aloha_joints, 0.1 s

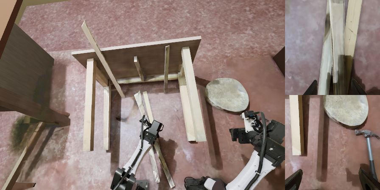R joints -41 91 112 -89 -18 -38, 272 -391 312, 48 -1 -87, 0 -100 1, 92. L joints -29 97 69 -51 -14 -45, 319 87 88, 29 12 -95, 30 -95 -2, 49. Camera 142 -3 1150, 40 11 -91, -3 -99 -14
[-0.515, 1.689, 1.210, -0.895, -0.241, -0.793, 0.54, -0.723, 1.580, 1.957, -1.555, -0.308, -0.655, 1.00]

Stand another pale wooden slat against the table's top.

[-0.533, 1.719, 1.211, -0.890, -0.208, -0.831, 0.53, -0.723, 1.580, 1.957, -1.555, -0.308, -0.655, 1.00]
